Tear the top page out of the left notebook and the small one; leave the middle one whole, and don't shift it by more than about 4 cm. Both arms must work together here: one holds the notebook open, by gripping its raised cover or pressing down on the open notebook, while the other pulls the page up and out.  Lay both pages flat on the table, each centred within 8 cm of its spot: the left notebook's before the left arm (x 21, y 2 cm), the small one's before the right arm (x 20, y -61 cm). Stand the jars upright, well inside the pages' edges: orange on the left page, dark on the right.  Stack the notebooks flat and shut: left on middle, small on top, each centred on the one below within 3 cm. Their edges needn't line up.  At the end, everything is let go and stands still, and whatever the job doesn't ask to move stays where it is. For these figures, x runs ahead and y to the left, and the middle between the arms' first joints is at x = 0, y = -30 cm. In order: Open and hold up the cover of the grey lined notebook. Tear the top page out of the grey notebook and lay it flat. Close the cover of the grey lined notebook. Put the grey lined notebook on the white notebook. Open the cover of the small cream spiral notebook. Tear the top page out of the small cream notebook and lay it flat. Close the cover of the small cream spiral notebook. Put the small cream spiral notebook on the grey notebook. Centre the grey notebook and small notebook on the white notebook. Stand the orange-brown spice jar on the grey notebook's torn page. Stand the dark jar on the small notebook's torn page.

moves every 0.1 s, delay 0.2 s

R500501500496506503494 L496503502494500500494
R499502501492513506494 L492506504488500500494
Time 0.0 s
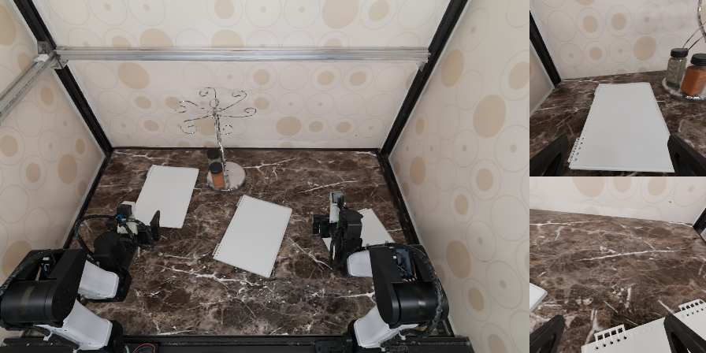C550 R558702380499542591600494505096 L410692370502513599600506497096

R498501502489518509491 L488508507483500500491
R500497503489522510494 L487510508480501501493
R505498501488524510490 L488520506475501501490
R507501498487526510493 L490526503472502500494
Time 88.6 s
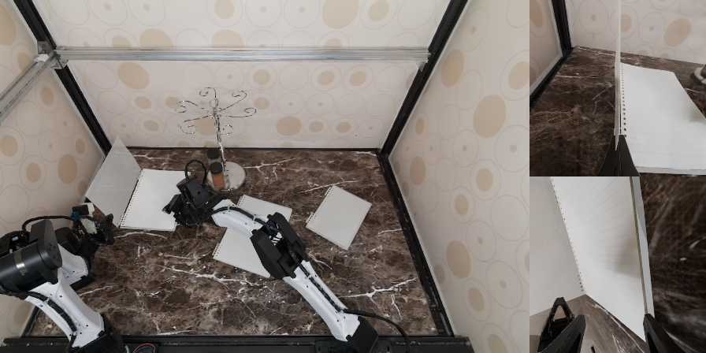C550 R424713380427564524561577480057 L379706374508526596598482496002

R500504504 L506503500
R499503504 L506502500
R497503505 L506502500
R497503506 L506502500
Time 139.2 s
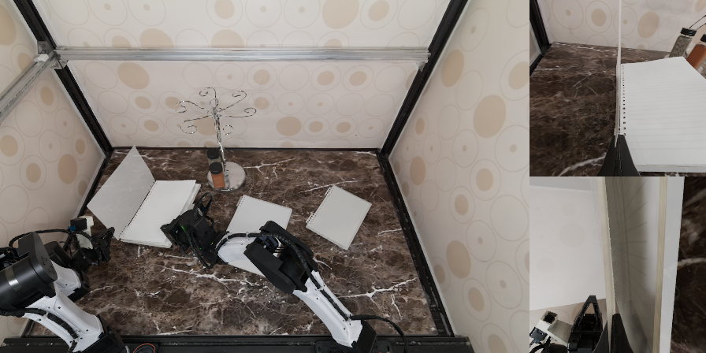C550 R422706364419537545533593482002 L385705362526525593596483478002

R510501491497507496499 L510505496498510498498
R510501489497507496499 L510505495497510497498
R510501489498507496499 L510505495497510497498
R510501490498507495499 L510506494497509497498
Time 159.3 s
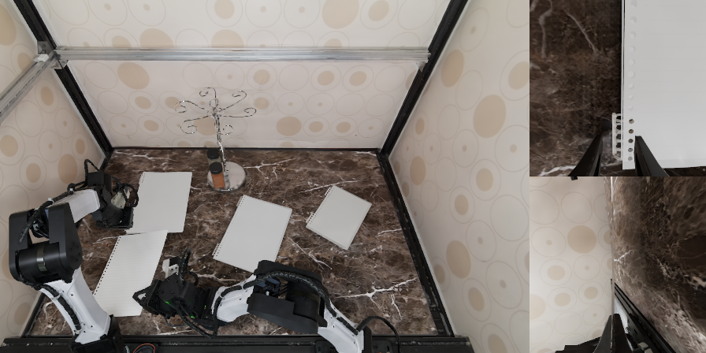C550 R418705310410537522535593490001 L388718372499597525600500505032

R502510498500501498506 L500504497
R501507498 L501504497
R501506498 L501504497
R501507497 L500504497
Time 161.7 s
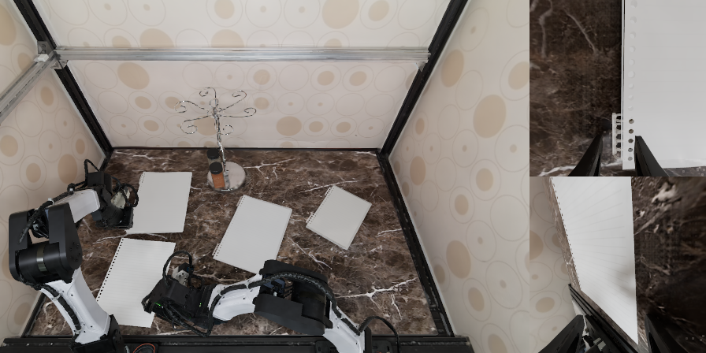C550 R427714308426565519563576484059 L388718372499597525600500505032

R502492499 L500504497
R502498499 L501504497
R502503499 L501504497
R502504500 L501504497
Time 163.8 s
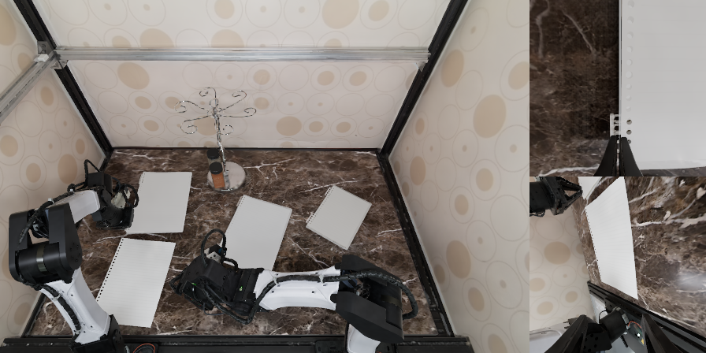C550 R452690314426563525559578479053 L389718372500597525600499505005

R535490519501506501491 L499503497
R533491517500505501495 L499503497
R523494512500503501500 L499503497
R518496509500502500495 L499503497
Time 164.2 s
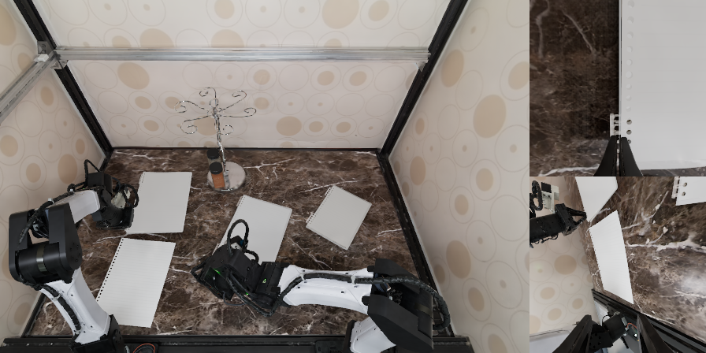C550 R464686321427561532556579476045 L389718372500597525600499505005

R516499507500502500495 L499503497
R517499508 L499503497
R515497508500502500500 L499503497
R512496507 L499503497
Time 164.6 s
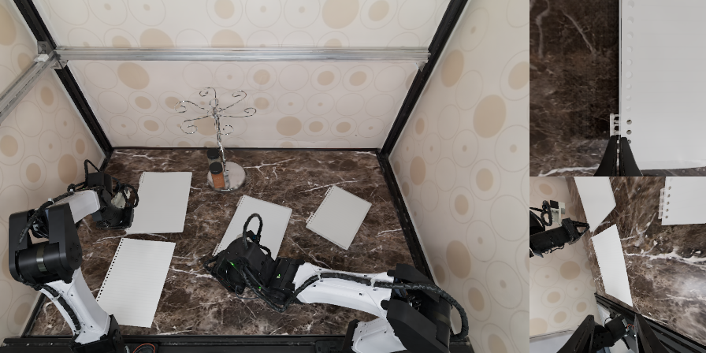C550 R470685323428560534555580474040 L389718372500597525600499505005

R509498505500501500500 L499503497
R509500504 L499503497
R509501504500502499500 L499503497
R509500504 L499503497
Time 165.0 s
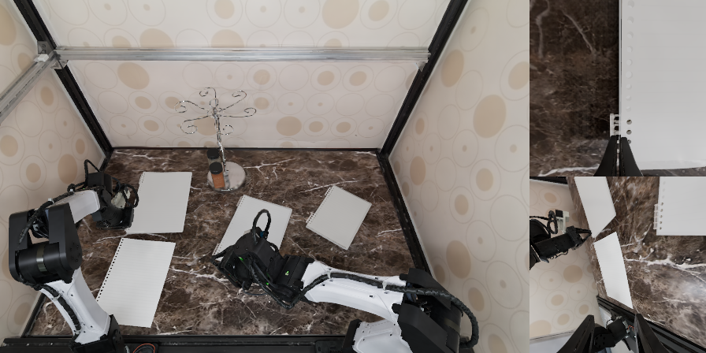C550 R473683326428560535554580474040 L389718372500597525600499505005

R507499504 L499503497
R505500504 L499503497
R503501503 L499503497
R502502501 L499503497
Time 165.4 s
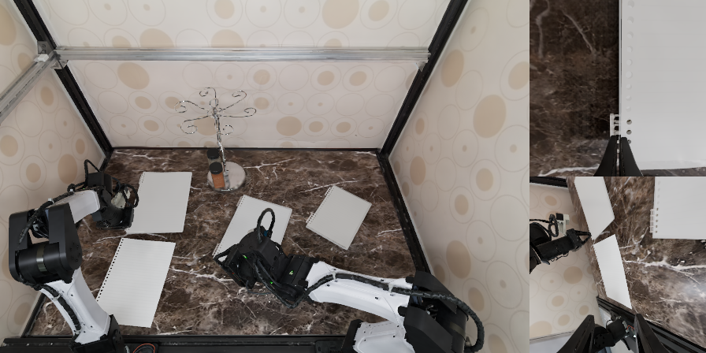C550 R475682326429560536553580473040 L389718372500597525600499505005

R501501501 L499503497
R501501501 L499503497
L499503497
L499503497
L499503497
L499503497
L499503497
L499503497
L499503497
L499503497
R513500508499503500500 L499496497
R526500516499506500500 L499489497
R537500522499508499500 L499482497
R527499514499505499500 L499481498
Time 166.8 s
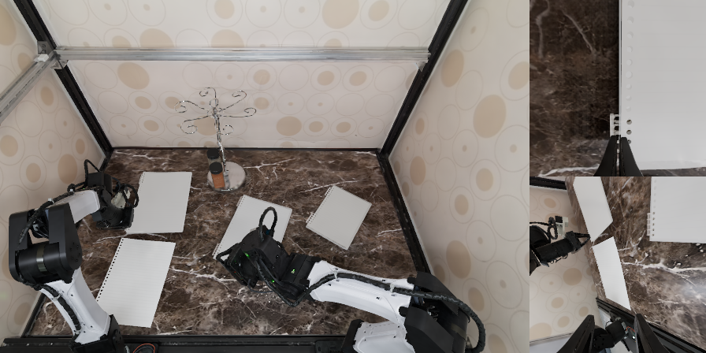C550 R479683329430560538553580471040 L389718372500597525600499505005

R526500512499504499500 L499474498
R528503513498504498500 L500467499
R535504516498506498500 L500461499
R527502513498505498500 L500463501
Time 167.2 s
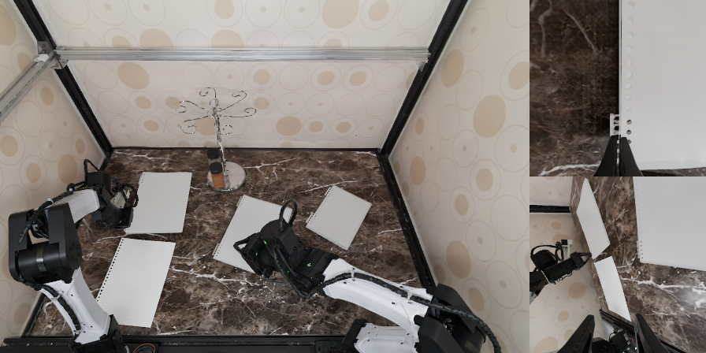C550 R489682336433561544550580466040 L388717371499597523600500505005

R526503511498504498500 L501460503503501500495
R528503513498504498500 L502456505505501500495
R535503517498505498500 L503451506507502500495
R527502512498504498500 L503454508508502500495
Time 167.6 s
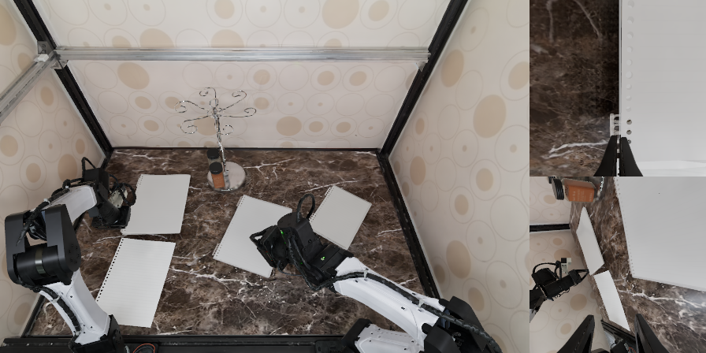C550 R500682342438562548548579461040 L388713368499599517600500506005

R525502510498503498500 L509460497509505500495
R526503511498503499500 L515467486508507500495
R533501517498505499500 L520472474507510499495
R525500513499503499500 L518476481507509499495
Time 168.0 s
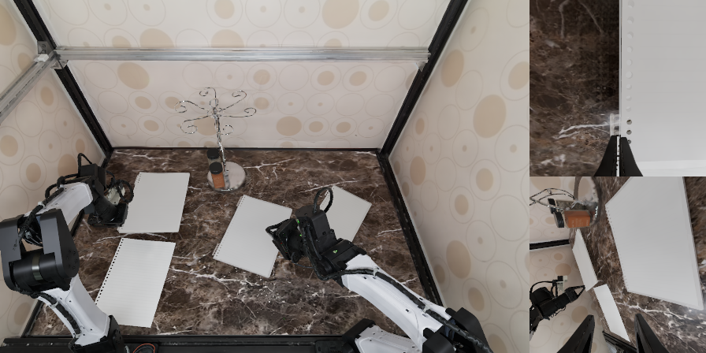C550 R510683348443564552546577456040 L389707365498598518600501504005

R524499511499502499500 L521479482507510499495
R526498512500503500500 L526481482507511498495
R533497517500504500500 L532482477507512498495
R524496514500503500500 L526481487508510498495
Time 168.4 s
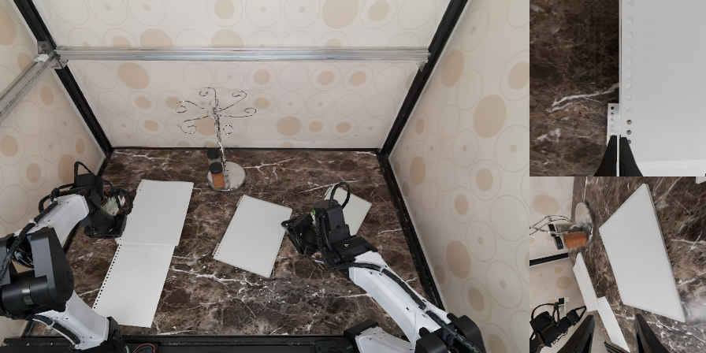C550 R521684353449565556543576451040 L393706353499599517600501497005

R523498511501502500500 L531481491508510497495
R526498511501502501500 L536483493508510497495
R534499512502504501500 L545485490507511497495
R526500509501503501500 L536484494507508497495
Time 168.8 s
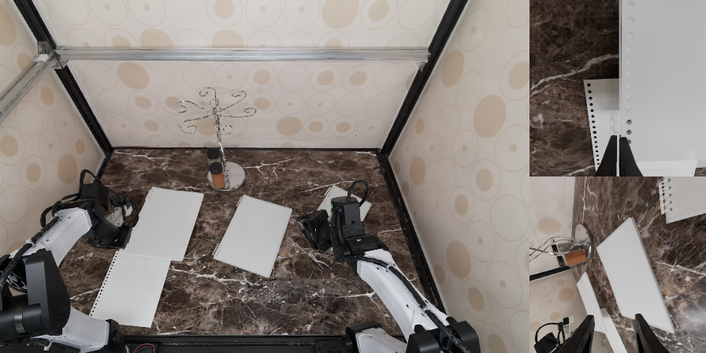C550 R532684357453565560539576448040 L400705346500598518599502487005

R524504504501501501500 L536484499507505497495
R527508502501501502500 L539485501506504497495
R535511501502503502500 L546486500505504497495
R526509500 L538486501506503496495
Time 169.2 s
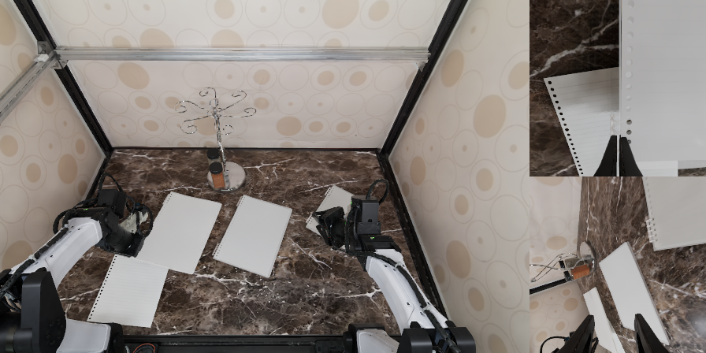C550 R544684360457563565535577447040 L411704343502598518597502478005

R523507498504500502500 L535486503506501496495
R525507497505500503500 L537486504506501496495
R533510494506501504500 L544485506506501497495
R524506496506500503500 L538485508506501496495
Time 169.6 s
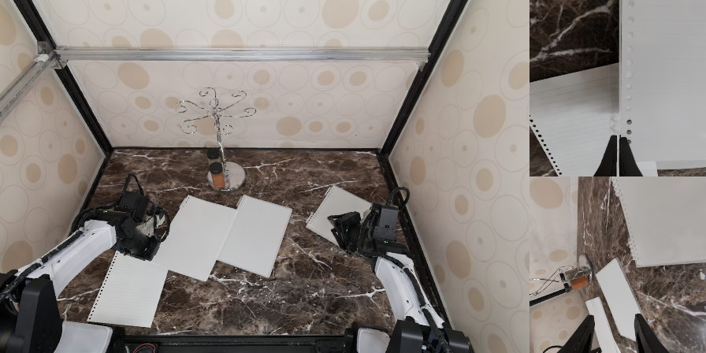C550 R556688359461562568530578445040 L422704341503598518596502472005

R521505496507498503500 L537485513506499496495
R523506496507498503500 L540484517506498495495
R531509494507499503500 L547482521507498495495
R521507496506499502500 L540481519508499494495
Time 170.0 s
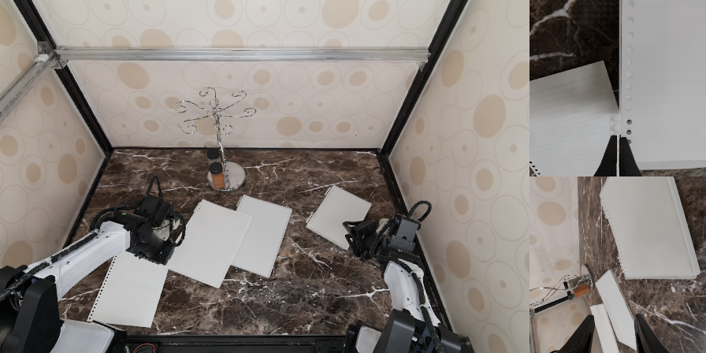C550 R567692357463558572524581447040 L432705339502599516595503468005

R511509498506496502500 L540481521508498494495
R506512500506495501500 L544481522507497495495
R508517500505497502500 L548482524507497495495
R506518501505498501500 L553482523507498494495
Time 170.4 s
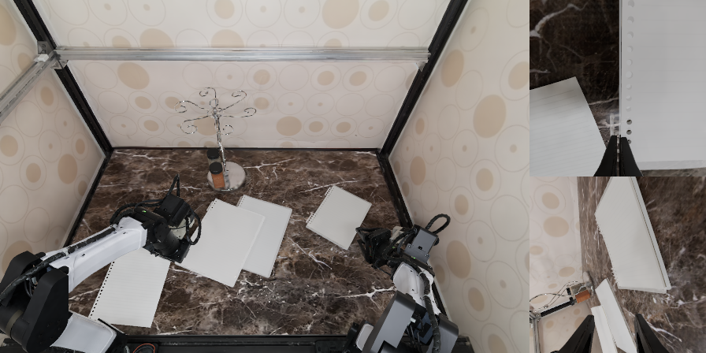C550 R574696355464555575521583449040 L443705342502598517594504467005

R501516503505497500500 L553482521506497494495
R498511506505497500500 L547482521506497494495
R499511506505497500500 L539482519506497495496
R499512506504498500500 L529482515505497495496
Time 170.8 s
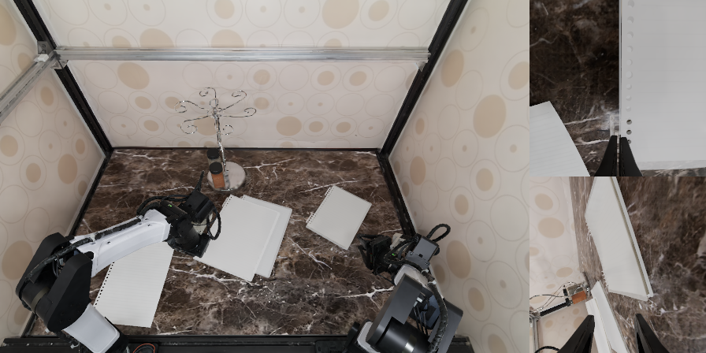C550 R576703354464555575520584449040 L457705346503598518594503466005

R498512506503498500500 L523487513505497496496
R498509506503498500500 L521492512505498495496
R499506506503498500500 L518500510505499496496
R499506506503499501500 L517505510506499495496
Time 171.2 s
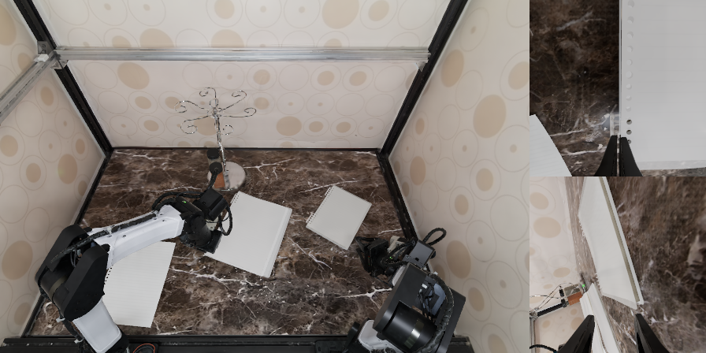C550 R576708354464554576521584450040 L461706348503598518595503468005

R498504504 L515501510506499495496
R497502503 L513503508505499495496
R497500503 L513502509506500495496
R497500503 L512505507505500495496
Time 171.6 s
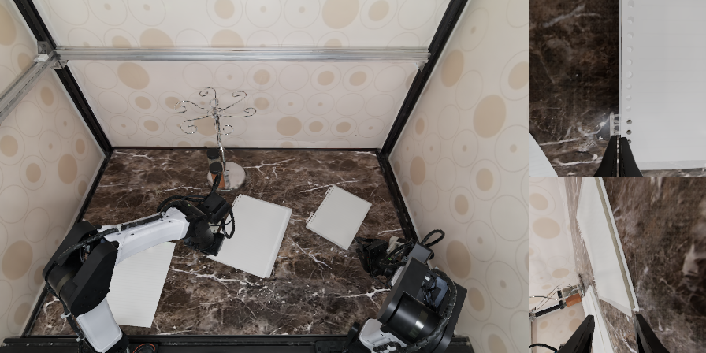C550 R577709355464553577522585452040 L462710349503598518595503469005

R496501502500499503500 L511502506504500496495
R496501501500499503500 L511502505503500497495
R496501501500498503500 L510503503502500497495
R496500501 L509504502
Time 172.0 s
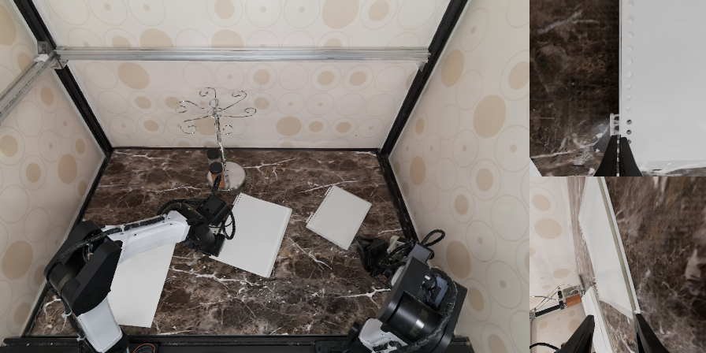C550 R577709355464552577522585452040 L463713350505598522595502469005

R497499501 L508502500
R499498501 L508502500
R500498501 L507505499
R501498501 L507505499
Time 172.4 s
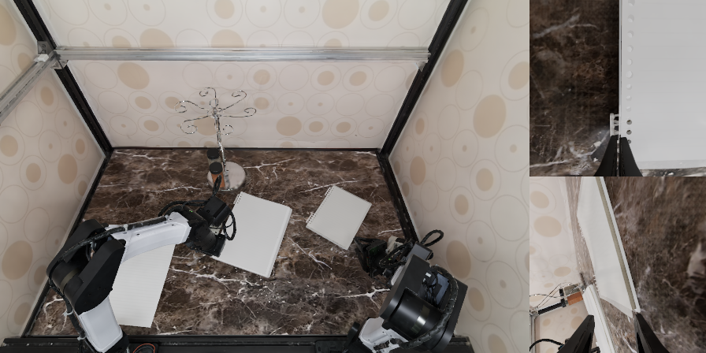C550 R576710355462552577521586452040 L464715351505597523595502469005

R501499501 L507505498
R501499501 L507505499
R501499501 L507505499
R501499501 L507505499
R501499501 L507505498
L507505498
L507505499
L507505498
L507505499
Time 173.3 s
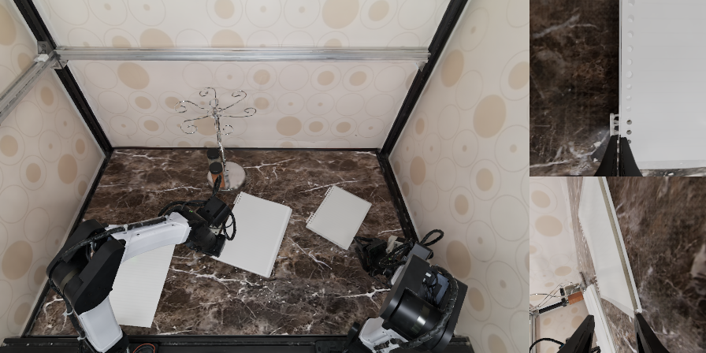C550 R576709355462551577521586453040 L464715351505597523595502469005

L507505498
L507505498
L507505499
L507505499
L507505499
L507505499
R500506501 L506504499500500498514
R500512502 L504503499500500498510
R500517502 L503502499499500498521
R500519502 L502500499499501498512
R500513501 L504500497499501498507
R500507500 L505500496498502498500
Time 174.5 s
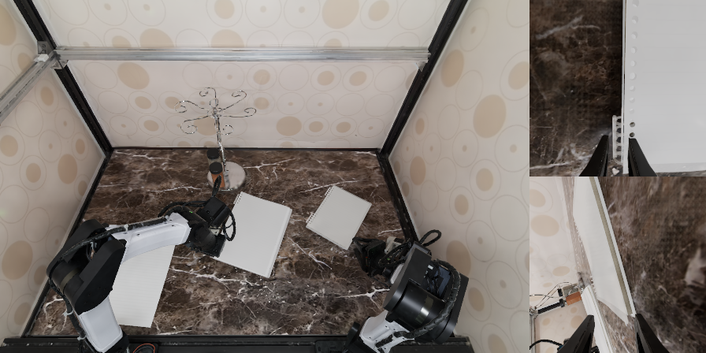C550 R576713356461552576520585452040 L463715351504597525595503470027

R500502503 L505500496498501498500
R498502504 L505500496498501498500
R496503506 L505486496498501498500
R497503507 L505472496498501498500
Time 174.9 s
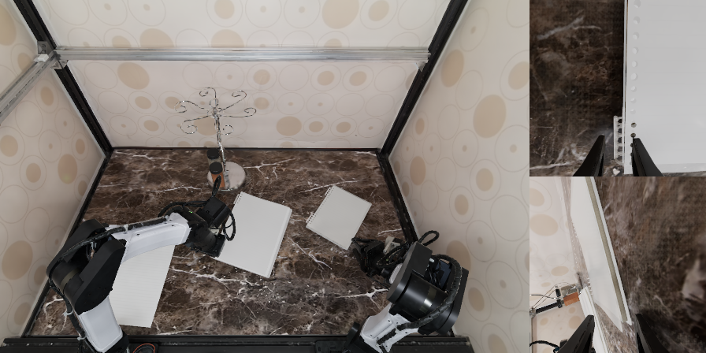C550 R575714357461551577522586454040 L463715351504597525595503470027

R499504507498503500500 L510457497502503496505
R501503508499504499500 L514444498507505493505
R503503507499504499500 L513449499508505493500
R503501508499504499500 L518454498513507491508
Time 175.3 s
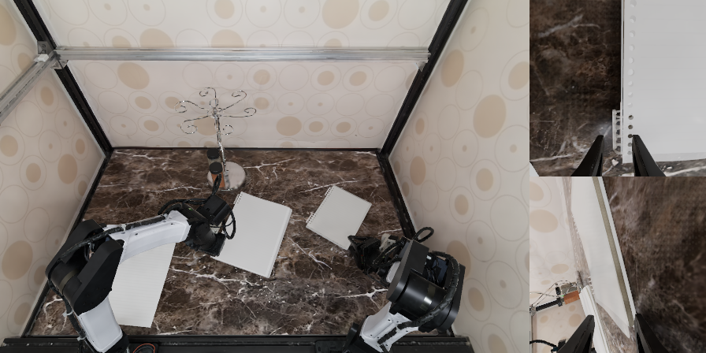C550 R573714359459551576522586454040 L463710351506597524595502469031

R502500510499503499500 L524462496516510490508
R501499512500503499500 L527466495520512488512
R500499513500503499500 L529467497523513487508
R500495511500504500500 L530466503526512486512
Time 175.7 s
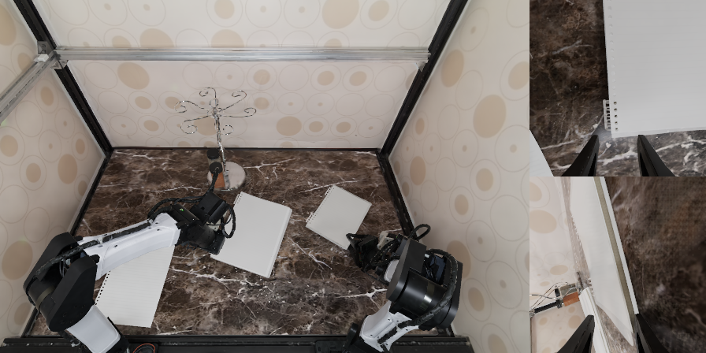C550 R572714361460552575522586453040 L468701348515593533592498462043

R501490509500504500500 L532465506527512485508
R501481508500504499500 L533463507528512484512
R501472507501504499500 L534461507528512483508
R497463508503503500500 L535458507529512483512
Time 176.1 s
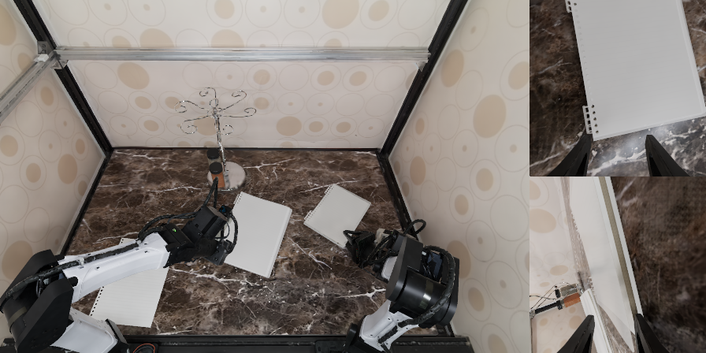C550 R570712363460552575522585452040 L474699345529584546587497450058

R494461508503503502500 L535456506529512482508
R488463508504503504500 L528460508524508485500
R485463510505504506500 L520463509518504488500
R490475508503504505500 L514466510513502491500
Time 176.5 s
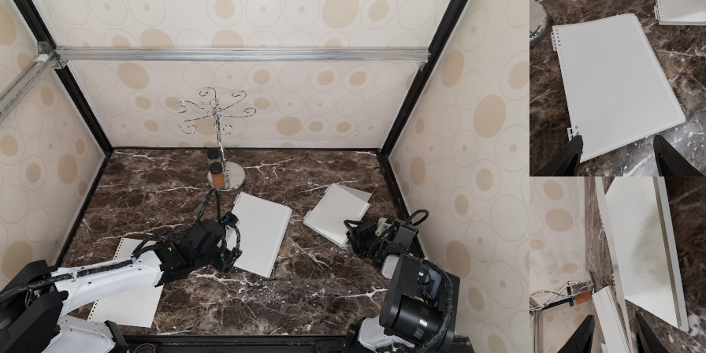C550 R567699367459547578523588459040 L481696344544570557580499439069

R489475512505505505500 L511470507510501493500
R486472517507505505500 L508475504508501495500
R489475515508504504500 L507476504507501495500
R496469510509505503500 L506479503505500495500
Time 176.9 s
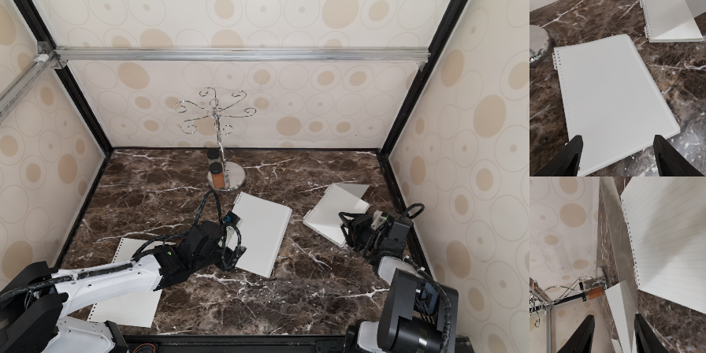C550 R560693369456543579518590461040 L483693346547564560579500439069

R504465506510506503500 L505485503503500497500
R512469492505510501500 L504491502
R519477481500514500500 L503494502
R520495476492519499500 L502496501
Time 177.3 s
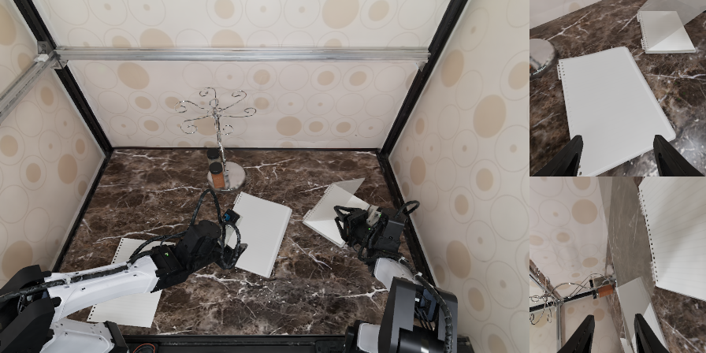C550 R558685370457536582514593467040 L484689346549560563579500438069

R518515476485523500500
R515532477479525501504
R514539477477526501500
R515537477478528500500 L499502499
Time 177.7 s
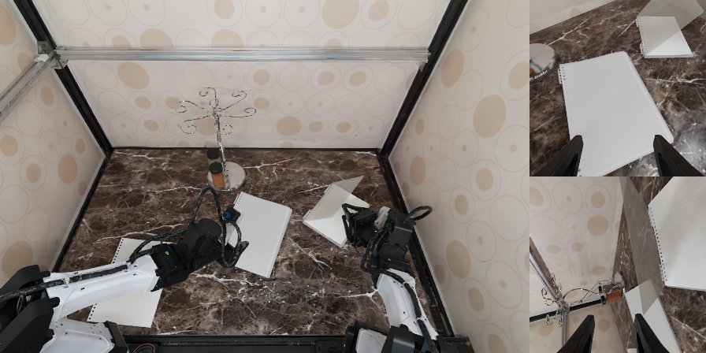C550 R561680364470540586511591461041 L485687347550559564579500438069

R518535477480529499500 L499503499
R519534477480530499500 L499502499
R521534477480531499500 L500502500
R520535477481531498505
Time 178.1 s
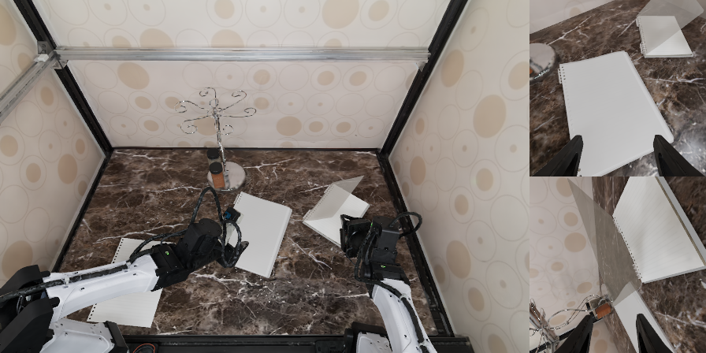C550 R561687358486556582503583444043 L485687347550559563579500438069

R519533478482532497505
R515534485484530497500
R512535491487527497500
R513523496493522497500
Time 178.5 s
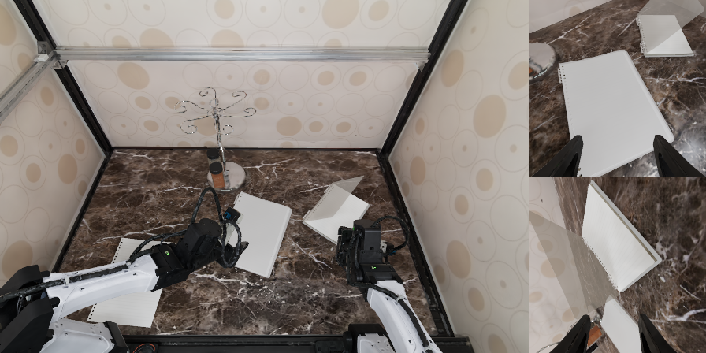C550 R560697352503571571491571430048 L485687347550559563579500438069

R511515503498517497500
R508508508503513497500
R504509510503510497500
R503508509504508498500
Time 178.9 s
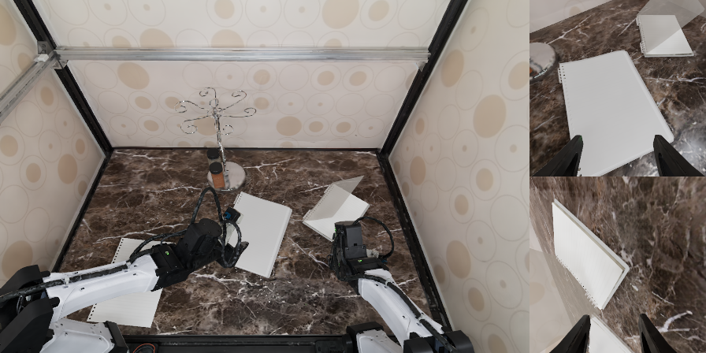C550 R560705352513578562483563424048 L485687347550559563579500438069

R506506508504507498500
R508506507504507498500
R508509505503506497500
R508509502502506497500
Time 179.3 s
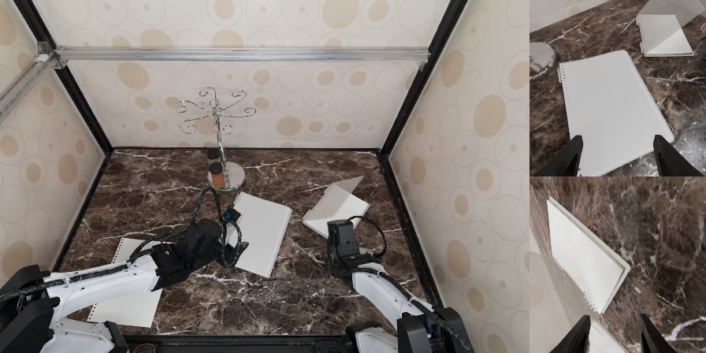C550 R559707355514577563482564426048 L485688347550560563579500438069

R509509501502505498500
R510509502502505498500
R510508501501505498500
R509507499501505497500
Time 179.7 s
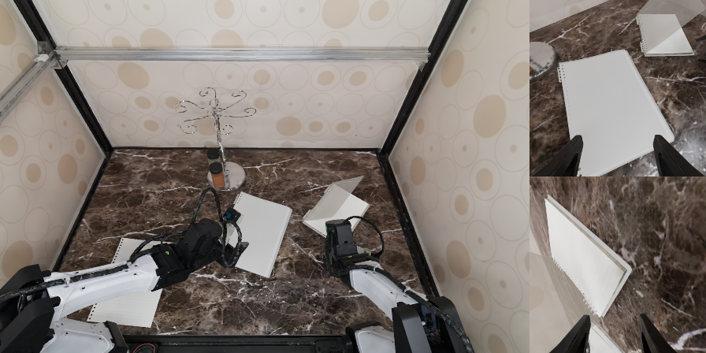C550 R558709356514576564482565426048 L485688347550560563579500438069

R509504498501505498500
R510504498501505498500
R511505497500505497500
R510505497500505497500
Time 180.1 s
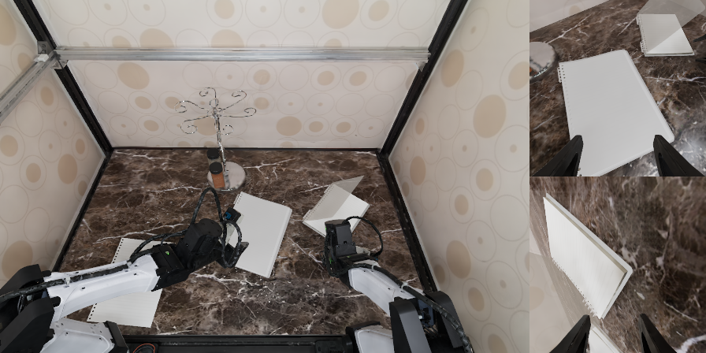C550 R558710357514576564482565427048 L485688347550560563579500438069

R509504497500504498500
R507502498500504498500
R505500499
R503500500
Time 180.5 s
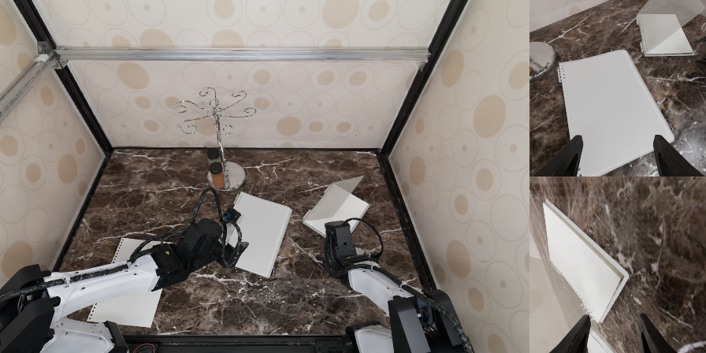C550 R560711356517576563481565427048 L485688347550560563579500438069

hold
hold
hold
hold
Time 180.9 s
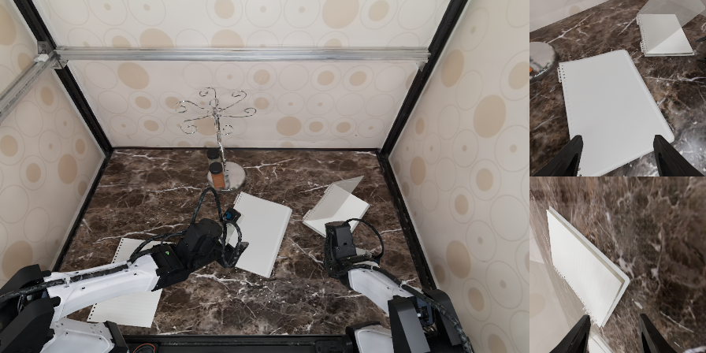C550 R560711356519575563480566428048 L485688347550560563579500438069

R502505502
R506509505
R508512508
R507512510
R502505514502496501500
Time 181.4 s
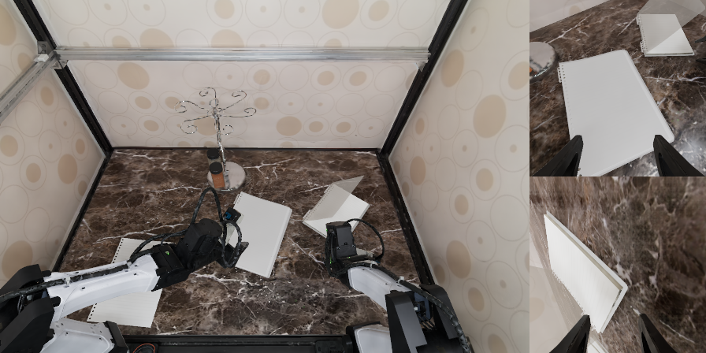C550 R563714356522576561478565427048 L485688347550560563579500438069

R499500516502495502500
R497500515501494501500
R497500515500495501500
R497500514499495501500
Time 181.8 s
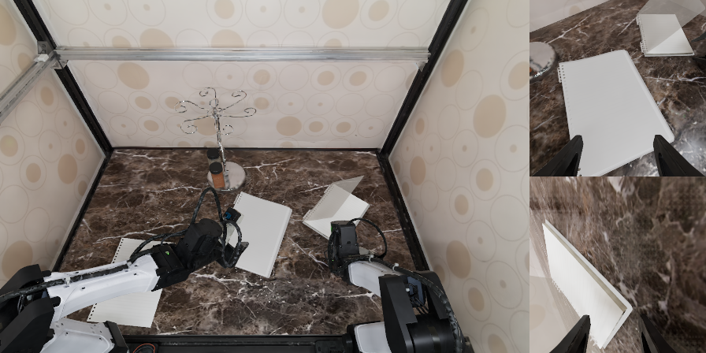C550 R566715360522574563478567429048 L485688347550560563579500438069

R497500513498495501500
R497500510498495501500
R496500507498495501500
R495500505499496501500
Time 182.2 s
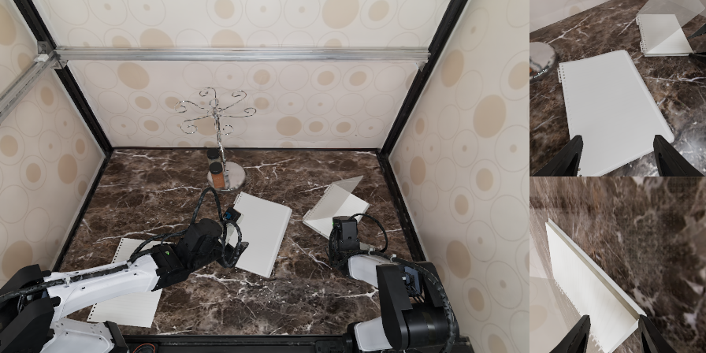C550 R566715364521574563478567429048 L485688347550560563579500438069

R495500505499496501500
R495500505499496501500
R495500505499496501500
R495500505499496501500
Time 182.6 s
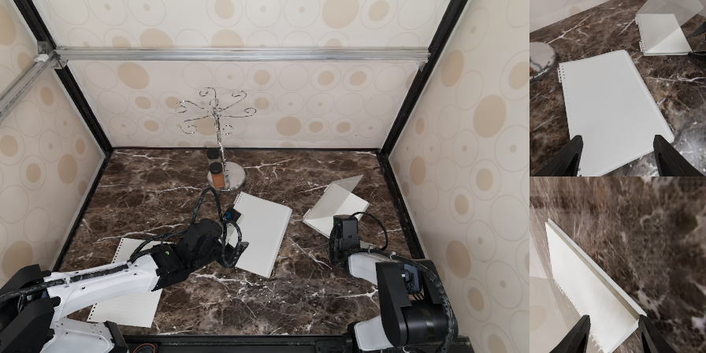C550 R566715364521574564478567429048 L485688347550560563579500438069

R495500505499496501493
R496500505499496501493
R496499505499497501492
R497497505
